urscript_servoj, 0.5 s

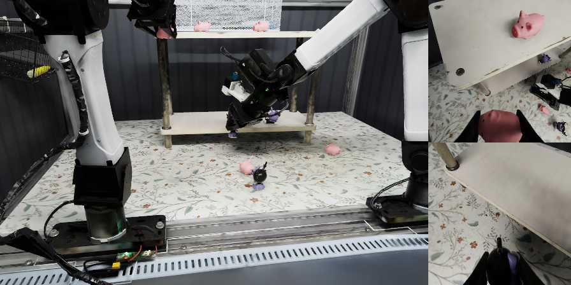R joints 46 102 59 -1 9 8, 345 14 97, 59 40 -70, 56 -83 -1, 33. L joints -12 81 96 -58 13 12, 361 193 347, 64 -36 -67, -49 -87 0, 44. Camera -445 175 364, 92 -12 -37, -13 -99 0
servoj([0.7990, 1.7870, 1.0352, -0.0255, 0.1508, 0.1370]) # right
rq_move(165) # right
servoj([-0.2088, 1.4200, 1.6788, -1.0159, 0.2345, 0.2113]) # left
rq_move(136) # left

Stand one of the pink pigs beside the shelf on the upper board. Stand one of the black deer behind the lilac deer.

servoj([0.7315, 1.8708, 1.2664, -0.2006, 0.3803, 0.3595]) # right
rq_move(180) # right
servoj([-0.3413, 1.6896, 2.1528, -1.1862, -0.1203, -0.1261]) # left
rq_move(150) # left
